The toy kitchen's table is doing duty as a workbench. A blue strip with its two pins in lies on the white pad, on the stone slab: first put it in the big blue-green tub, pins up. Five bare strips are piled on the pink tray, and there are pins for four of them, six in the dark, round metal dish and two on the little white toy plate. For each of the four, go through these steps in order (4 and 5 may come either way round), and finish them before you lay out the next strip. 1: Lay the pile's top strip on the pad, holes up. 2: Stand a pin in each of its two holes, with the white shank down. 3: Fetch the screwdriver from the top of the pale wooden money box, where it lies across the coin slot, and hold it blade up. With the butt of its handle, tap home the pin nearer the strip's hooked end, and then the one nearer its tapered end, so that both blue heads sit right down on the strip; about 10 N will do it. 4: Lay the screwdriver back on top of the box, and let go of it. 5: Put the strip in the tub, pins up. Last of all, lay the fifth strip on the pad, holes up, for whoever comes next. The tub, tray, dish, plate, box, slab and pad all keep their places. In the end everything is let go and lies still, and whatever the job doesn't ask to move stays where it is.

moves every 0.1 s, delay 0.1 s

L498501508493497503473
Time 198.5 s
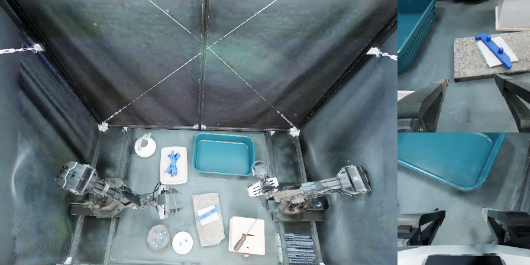C564 R580794324481585549407501464062 L489790300591541512511505401061

L496501515486493505473
L496498521482490506485
L496497522481490506500
L497496521481490506500
L499494522482489505500
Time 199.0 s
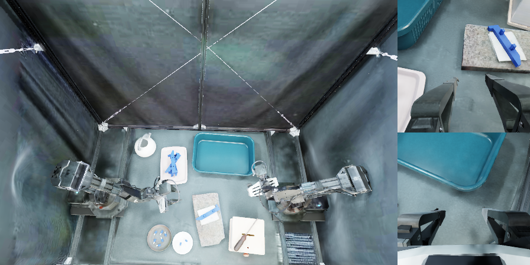C564 R580794324481585549407501464062 L485793308583554512526482405035

L500492521484489505500
L500492521484488506500
L501492522484488506500
L501492523484487506500
L501492524486487507500
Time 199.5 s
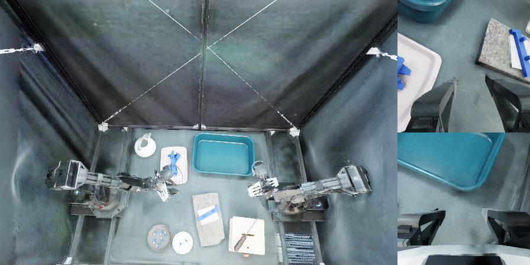C564 R580794324481585549407501464062 L482794318573567512548463420035

L501491524486487507500
L500491523487487508500
L500492524487486508500
L500493524489486509500
L500495525489486510500
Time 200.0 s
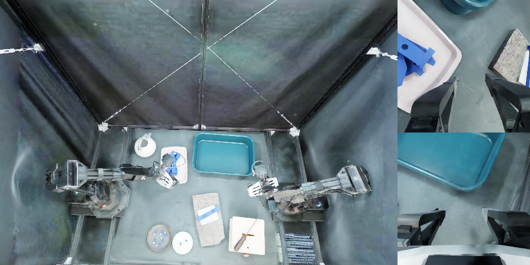C564 R580794324481585549407501464062 L479794327559580510569456443035

L499495524490486511500
L499495525490486512500
L499495525491486512500
L499495525492486512500
L499495524493485512500
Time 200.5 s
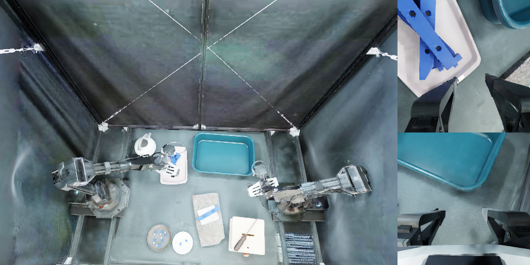C564 R580794324481585549407501464062 L476794337540591507588464469035

L500495524493485513500
L499495524494485513500
L499495524495485513500
L501494517497491508500
L501494515498492508500
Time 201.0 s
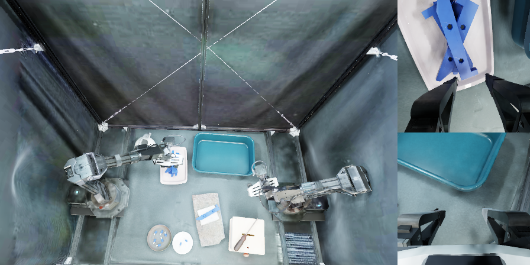C564 R580794324481585549407501464062 L473795345519598503598481493035

L501494516498491508500
L501494516499491508500
L501493512500494504500
L502494511500495503500
L503493511500494504500
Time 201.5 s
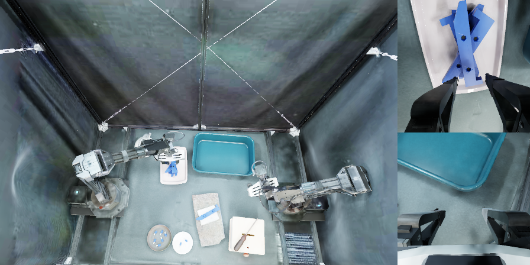C564 R580794324481585549407501464062 L472795349508600501600492504035

L502494512500494505500
L501493512501494505500
L502493513501493505500
L503493509501495502500
L503493507
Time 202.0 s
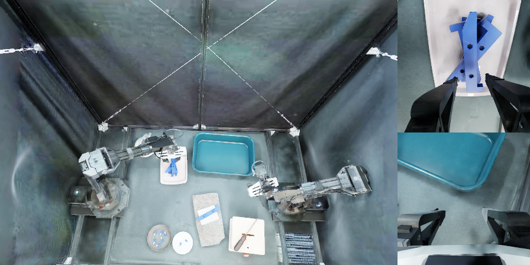C564 R580794324481585549407501464062 L471795352498600499599502513035

L503493505
L504493504
L504493504
L504493504
L503494504
L502496502
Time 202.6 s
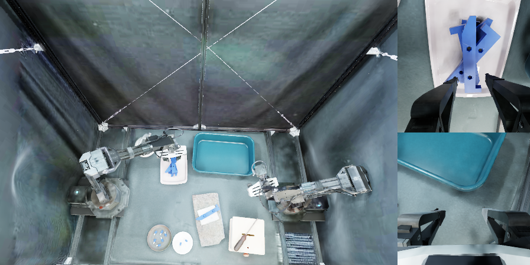C564 R580794324481585549407501464062 L472794353499600500599501514035

L501497501
L500498500
L500498500
L500498500
L500498500
L500498500
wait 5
R498500499499501500500
R493498495497505502500
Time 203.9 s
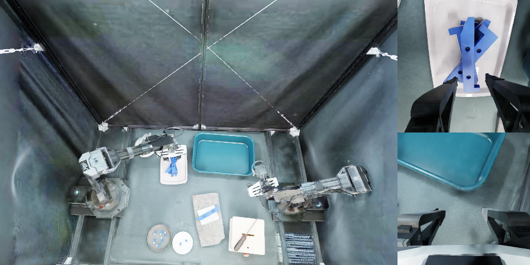C564 R580794324482585549407501464062 L472793353499600500599501514035

R484495490494511504500
R473492485491516506500
R465491480489521507500
R458491475487525508500
R452492471485529508500
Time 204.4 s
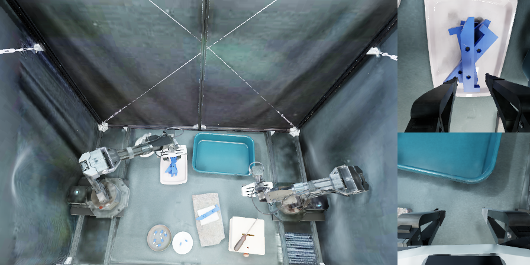C564 R570793317488590541401491492062 L472793353499600500599501514035

R446495467484531508500
R443498465484533508500
R441501463484534507500
R441504461484534505500
R443507461484533504500
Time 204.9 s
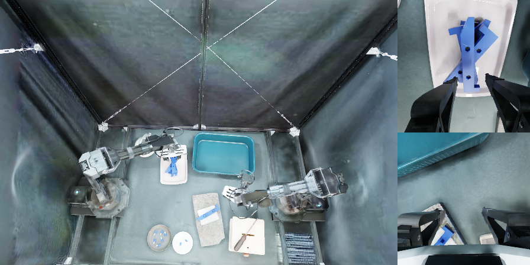C564 R547796303497597523413487547062 L472793353499600500599501514035

R446508462486531503500
R450509464487529503500
R456508468488525502500
R463507471490521501500
R472503477492515501500
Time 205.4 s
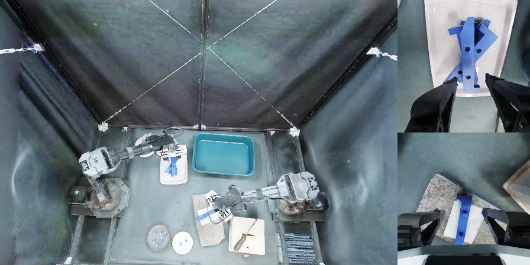C564 R527803290504600505444498582062 L472793353499600500599501514035

R481498483495509502500
R488493489497504502500
R493491492498501503500
R495490494
R496490494
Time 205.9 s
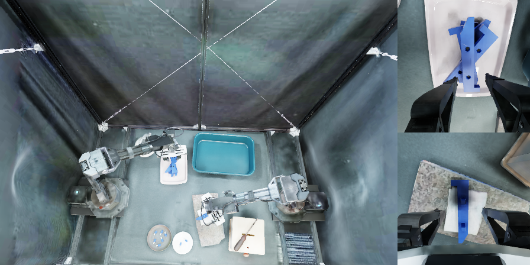C564 R523805287505600501451501587062 L472793353499600500599501514035

R496490494
R497490494
R497490495
R497491497
R497493499
R498496500
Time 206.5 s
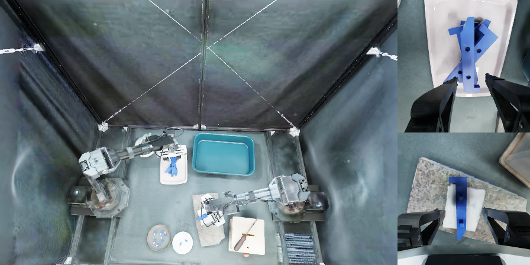C564 R523804286503600500451501587062 L472793353499600500599501514035

R499497500
R499498500
hold
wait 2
R501502500500500500489
R501504500500500499489
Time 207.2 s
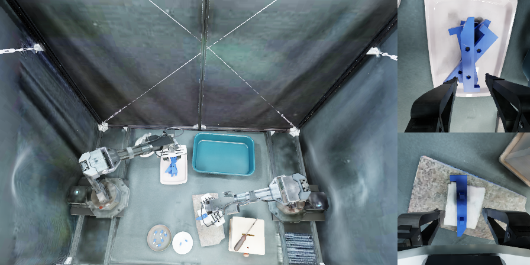C564 R522803285502600500451501587057 L472793353499600500599501514035

R501505500500500499493
R502507500
R502508501
R502509501
R504511501
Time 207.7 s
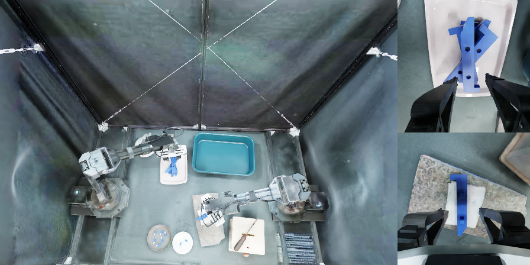C564 R522803285501600500451500587051 L472793353499600500599501514035

R505512501
R506514502
R506514502
R507515502501500497500
R507516502501500497500
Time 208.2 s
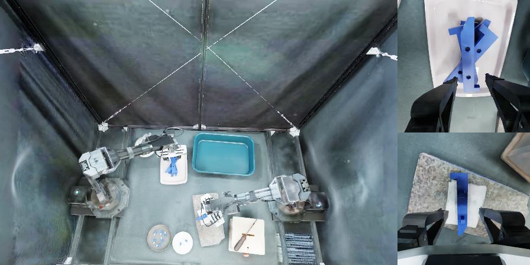C564 R521804285500600500451500587051 L472793353499600500599501514035

R507516501501500497500
R508517501501499497500
R508516501501499496500
R507516502501499496500
R507516502501499497500
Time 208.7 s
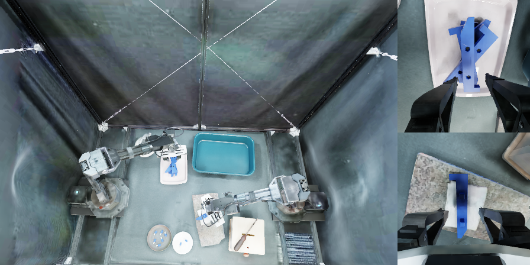C564 R522806285500600500451500587051 L472793353499600500599501514035

R506516502501500497500
R507516501501499497500
R507517501501499496500
R507516501501500497500
R507516501501500497500
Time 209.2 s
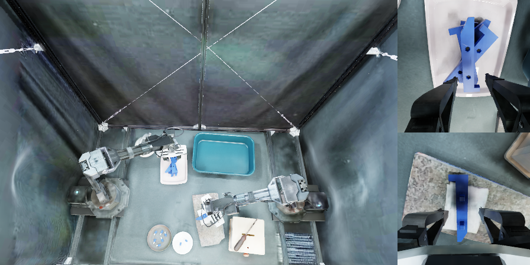C564 R522808285500600500451500587051 L472793353499600500599501514035

R507516502501500497500
R507516501501499496500
R508516501500499496500
R507516501501499497500
R507516501500500497500
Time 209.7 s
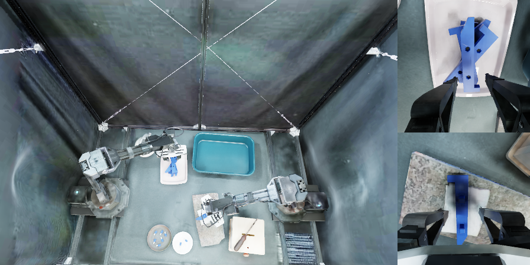C564 R522810285499600500451499587051 L472793353499600500599501514035

R500500500500500500500
R500500500
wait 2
R501500500
R501498500
R500498500
hold
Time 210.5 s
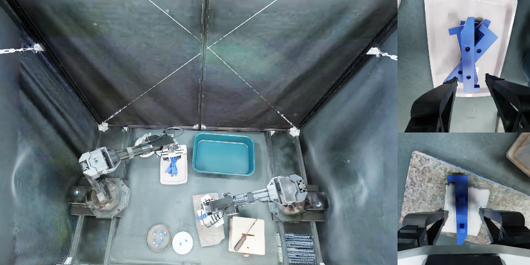C564 R521809285500600500451500587051 L472793353499600500599501514035

hold
hold
hold
R500499500500500501460
R500499500500500501460
R501500500500500500464
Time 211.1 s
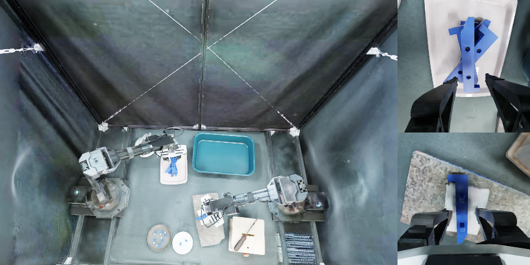C564 R521809285499600500451499587019 L472793353499600500599501514035

R502502500500500499482
R501502500500500500482
R501502500500500500482
R502494500
R502487500
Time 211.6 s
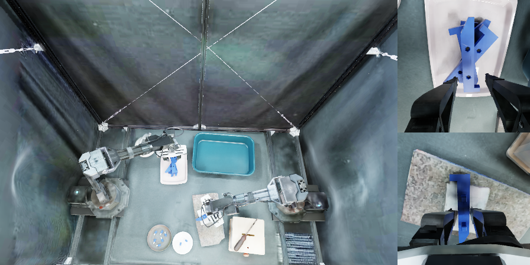C564 R521808285499600500451499587019 L472793353499600500599501514035

R501480500
R499477500
R505466511
R512456523
R516449534
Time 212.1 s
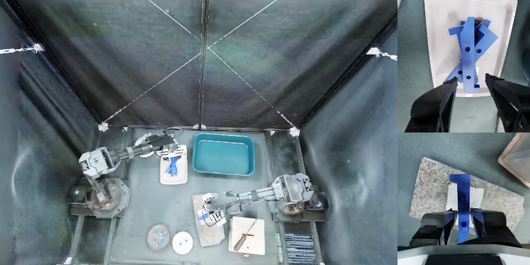C564 R524797287499600500450499587019 L472793353499600500599501514035

R519450539
R513468526
R506486513
R500497504
R498499503
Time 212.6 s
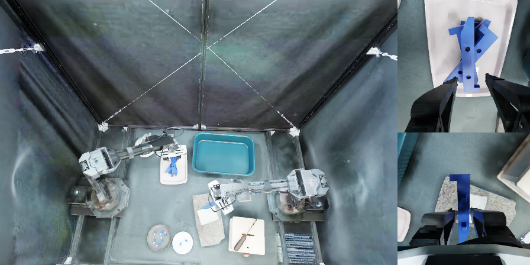C564 R529784296499600500451499587019 L472793353499600500599501514035

R498499503
R498499503
R498499502
R498499502
R499500502
hold
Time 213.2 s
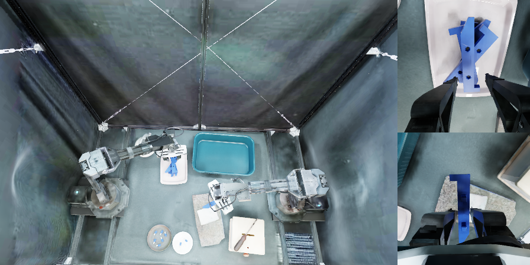C564 R528784297499600500451499587019 L472793353499600500599501514035

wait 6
R500501501
R501501505500498499490
R501502510500496499490
R502503517500495499490
R503503522501493500490
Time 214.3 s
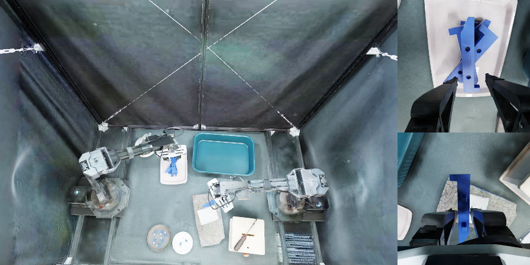C564 R529784300499600500447499585019 L472793353499600500599501514035

R505504527501492499490
R508505530501490499490
R512507534501489498490
R514507537501488499490
R517505539501487499490
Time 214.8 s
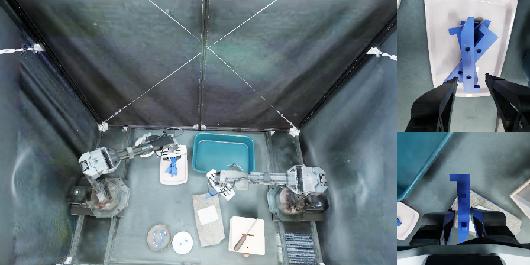C564 R531785314500600501433499574019 L472793353499600500599501514035

R519504540501486499490
R521503541501486499490
R523503542501486500490
R526504541500485500490
R528504540500485499490
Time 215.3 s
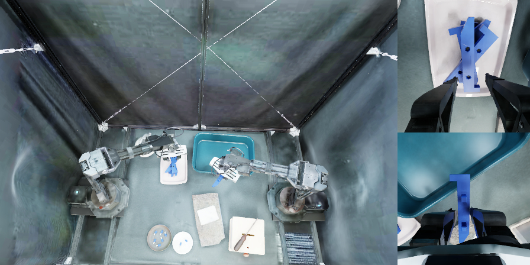C564 R539787332500600501416500555019 L472793353499600500599501514035

R529504538500485499490
R530503536501485500490
R531503534501486500490
R532503532501486500490
R532503528500486500490
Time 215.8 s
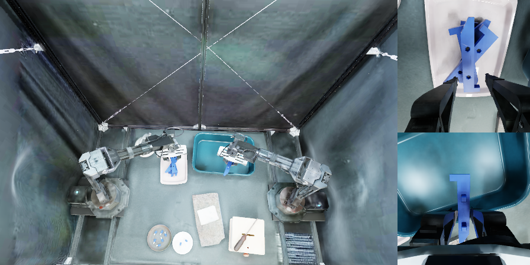C564 R551789349501600501405501532019 L472793353499600500599501514035

R531503525500487500490
R529502522500489500490
R527502519500490500490
R524502516501491500490
R522502512501492500490
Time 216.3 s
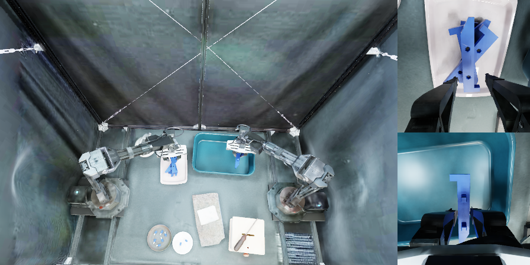C564 R563791359501600500401501513019 L472793353499600500599501514035

R518501509501493500490
R514501506500495500490
R510500504
R505499501
R503500499
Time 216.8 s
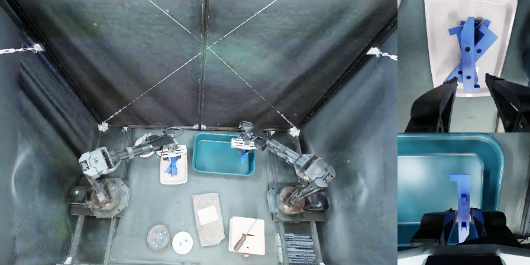C564 R568791363501600500400501506019 L472793353499600500599501514035

R502499498
R502499498
R502500498
R501500499
R501500499
hold
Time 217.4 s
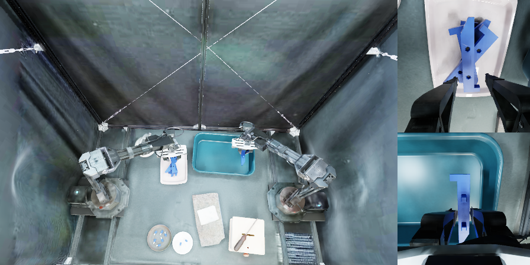C564 R569791362501600500400501506019 L472793353499600500599501514035

hold
R500506500
R500512500
R500516500
R500519500
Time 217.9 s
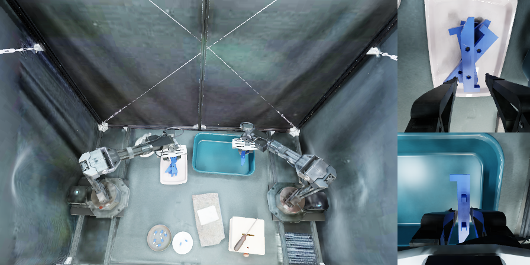C564 R569793362500600501400500506019 L472793353499600500599501514035

R500521500
R500522499
R501522499
R501522499
R501522499
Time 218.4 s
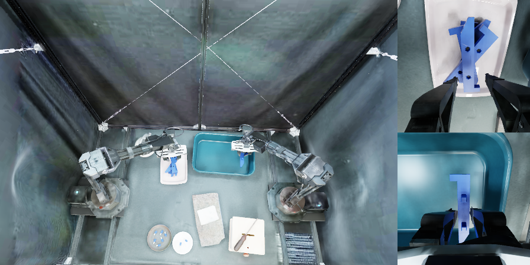C564 R569800363500600502400500507019 L472793353499600500599501514035

R500522499
R501522498
R501522498
R501522498
R500522498
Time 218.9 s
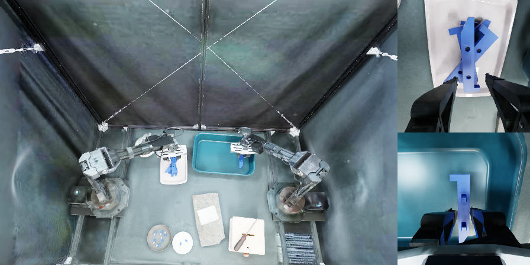C564 R569808363500600502400500507019 L472793353499600500599501514035

R500521498
R501521498
R501515498
R501510498
R501506497
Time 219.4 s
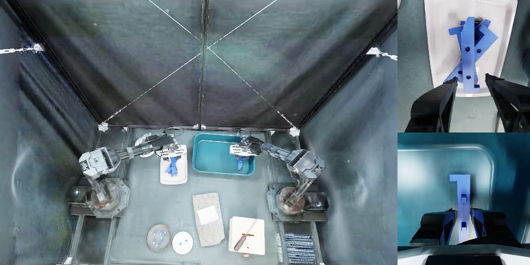C564 R569813363500600502400500507019 L472793353499600500599501514035

R501506497
R501505497
R501505497
R500504498499499499514
R501503499500499499512
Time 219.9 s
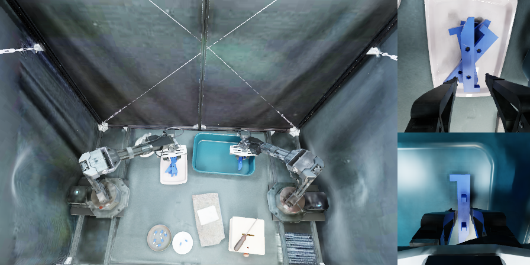C564 R569814363501600501400501507020 L472793353499600500599501514035

R500502499500499500510
hold
hold
hold
R499480499
R499461499
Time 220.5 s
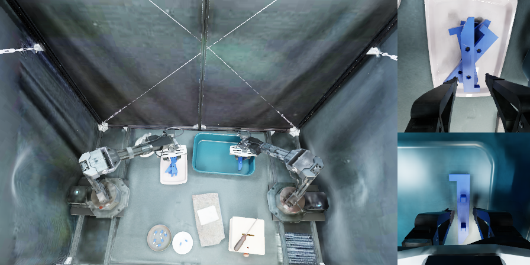C564 R570814362502600500400502506030 L472793353499600500599501514035

R497445499501500501516
R495438499502500502516
R495440491502500502509
R496443483
R495461488502500502500
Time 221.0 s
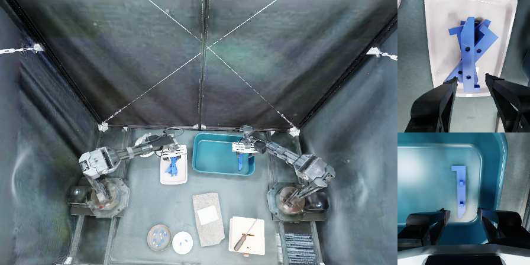C564 R570793358503600499400503505045 L472793353499600500599501514035

R496478496
R497489502502501502500
R497491503502501502500
R497492503502501502500
R497492503502501502500
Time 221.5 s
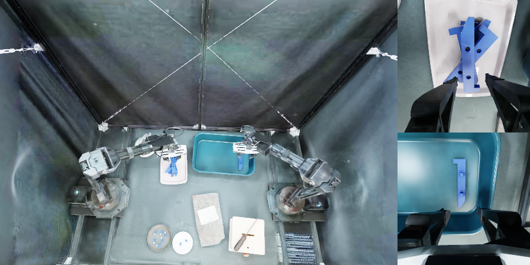C564 R570789356502600499400502505045 L472793353499600500599501514035

R497494503
R498496502
R499498501
hold
hold
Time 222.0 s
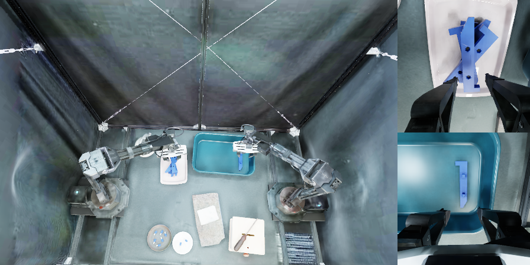C564 R569787356501600500400501505045 L472793353499600500599501514035

hold
R499500499
R495500496501501500500
R490499490501502501500
R484497484
R480497478501502502500
R476497471500503503500
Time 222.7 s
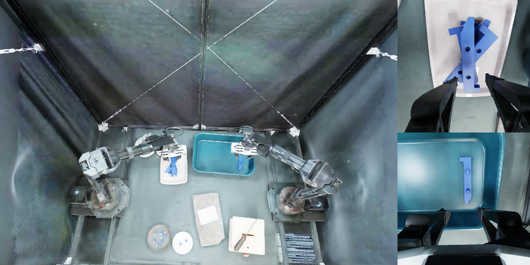C564 R564786352499600502400499509045 L472793353499600500599501514035

R474496465500503504500
R473496459500503504500
R474496453499504504500
R476497447498504503500
R478497442497504503500
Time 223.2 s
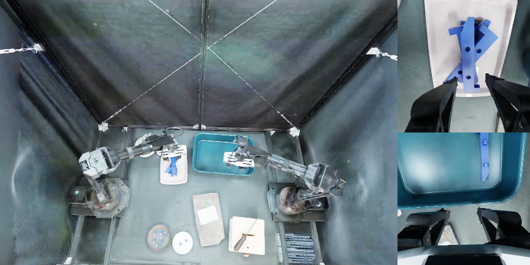C564 R551782334492600502402491517045 L472793353499600500599501514035

R481496437496504504500
R485496433496504504500
R489496431495505504500
R495496428494505503500
R501496428493504502500
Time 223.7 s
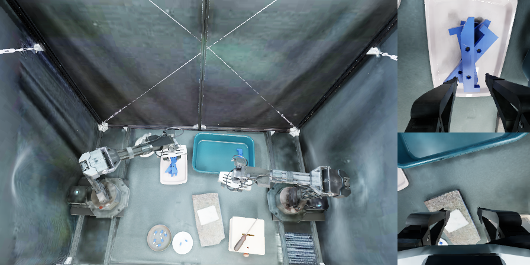C564 R543778305483599497405485528045 L472793353499600500599501514035

R507495429492504502500
R511496430492504501500
R516496433491504500500
R522497436491504499500
R525497440492504498500
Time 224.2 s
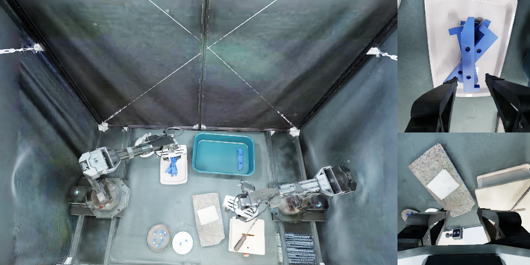C564 R546773274478597485409486539045 L472793353499600500599501514035

R528498444492503497500
R530499450492502496500
R530499456493502496500
R530501462494502496500
R529502467495502496500
